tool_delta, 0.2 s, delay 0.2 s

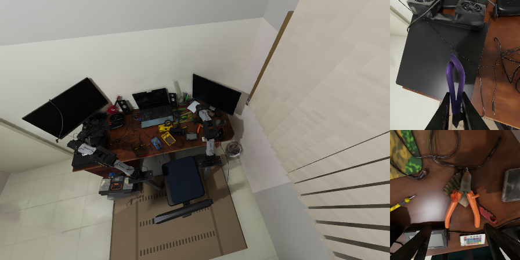R 52 1162 750, 2 99 12, 100 -2 0, 91. L -885 1105 453, -31 88 36, 89 13 44, 22. Camera 1239, 0 86 51, 100 1 0

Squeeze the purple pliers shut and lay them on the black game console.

R511508507496499502501 L488506525495497506478
